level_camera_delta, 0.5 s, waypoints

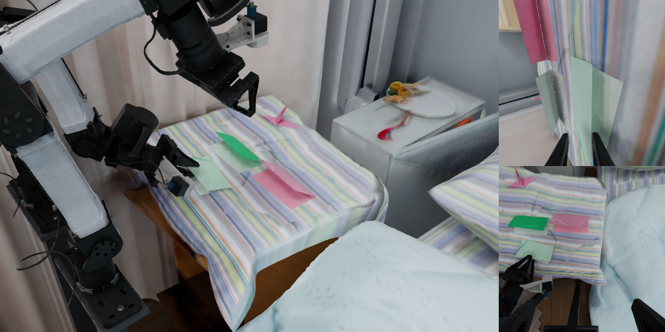R -30 406 719, 35 89 30, 63 1 -77, 95. L -129 683 888, 75 54 38, -48 84 -25, 25. Camera 716, 0 61 80, 100 0 0

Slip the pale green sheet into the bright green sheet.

L504503503500501501499
